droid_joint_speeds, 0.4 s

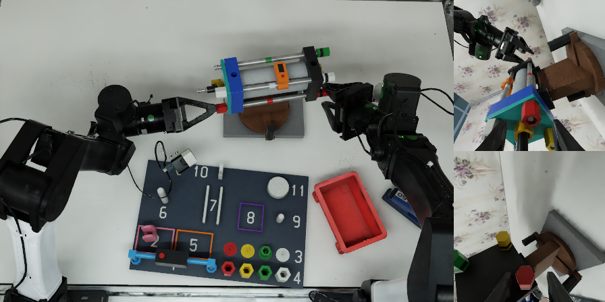R joints -1 91 49 1 -30 82, 412 -231 130, 68 49 -55, -58 -10 -80, 35. L joints -20 123 51 69 60 116, 377 9 130, 18 -98 -1, 41 8 -91, 46. Camera -23 -23 990, 34 0 -94, 1 -100 1

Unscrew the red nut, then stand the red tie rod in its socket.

[0.03, 0.08, 0.02, 0.07, 0.02, 0.02, 0.60, -0.05, 0.02, 0.06, -0.03, -0.05, 0.00, 0.49]
